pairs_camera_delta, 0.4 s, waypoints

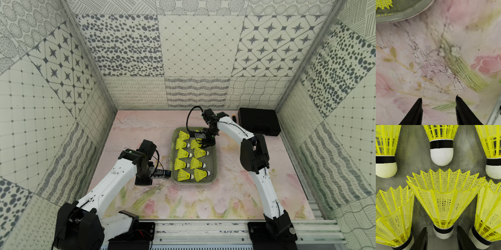R 94 115 1000, -29 61 74, -1 -77 64, 37. L -187 253 789, 0 55 84, -1 84 -55, 41. Camera 878, 0 -63 -77

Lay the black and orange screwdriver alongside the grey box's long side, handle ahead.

R: position x=+32 y=-64 z=-61 rotation rx=+3.3 ry=+8.1 rz=+7.5 grip=-1 | L: position x=+0 y=+0 z=+0 rotation rx=+0.0 ry=+0.0 rz=-0.1 grip=+1
